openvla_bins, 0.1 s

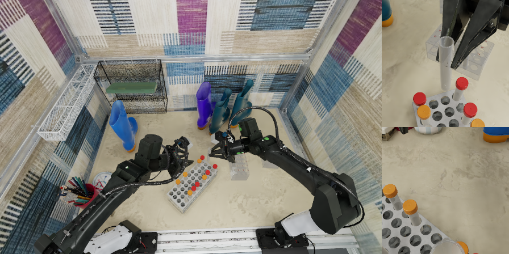R 88 111 766, -88 27 39, 4 -77 63, 14. L -11 121 703, 77 -1 64, 47 68 -56, 35. Camera 887, -1 -63 -78

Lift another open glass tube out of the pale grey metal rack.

135 130 127 128 132 134 28 133 137 126 127 126 126 99
